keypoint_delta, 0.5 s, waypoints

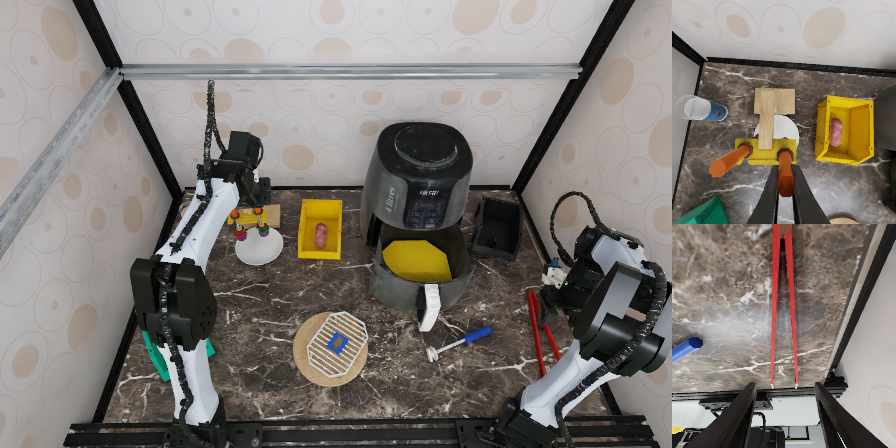R 522 801 357, -1 97 -23, 100 0 -8, 60. L -197 661 614, -4 83 55, 100 -1 8, 15. Camera 884, 0 78 63, 100 -1 0

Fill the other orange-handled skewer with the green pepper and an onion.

R500500500504500500496500500 L500514510487502494516502497
